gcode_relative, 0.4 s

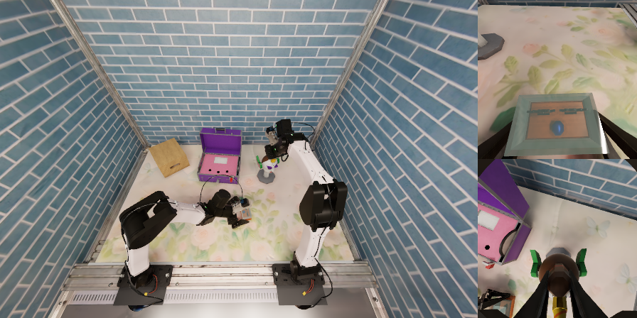R 489 -230 193, 50 17 -85, 32 -95 0, 28. L 249 -97 17, 15 -79 -59, -98 -19 0, 89. Camera -54 -58 801, 64 -1 -77, -1 -100 1

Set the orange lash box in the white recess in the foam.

T1 G91 G1 X0.0 Y0.0 Z0.0 A0.0 B0.0 C0.0 S25.2
T2 G91 G1 X-0.1 Y-0.1 Z-0.7 A0.0 B0.0 C-0.5 S71.8
